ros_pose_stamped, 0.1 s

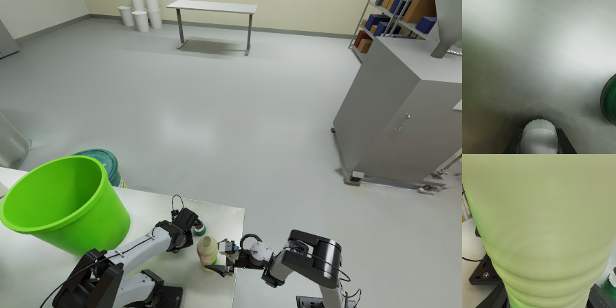R 118 122 116, 1 100 -1, 100 -1 0, 64. L 197 257 19, 28 11 -95, 36 -93 0, 29. Camera -105 51 884, 69 3 -72, 7 -100 3
right_pose: {position: {x: 0.1185, y: 0.1223, z: 0.1155}, orientation: {x: -0.505, y: -0.501, z: -0.500, w: 0.494}}
right_gripper: {position: 0.0637}
left_pose: {position: {x: 0.1972, y: 0.2570, z: 0.0194}, orientation: {x: -0.972, y: -0.180, z: -0.150, w: 0.028}}
left_gripper: {position: 0.0294}

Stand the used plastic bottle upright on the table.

right_gripper: {position: 0.0232}
left_pose: {position: {x: 0.1923, y: 0.2578, z: 0.0150}, orientation: {x: -0.974, y: -0.172, z: -0.144, w: 0.030}}
left_gripper: {position: 0.0000}
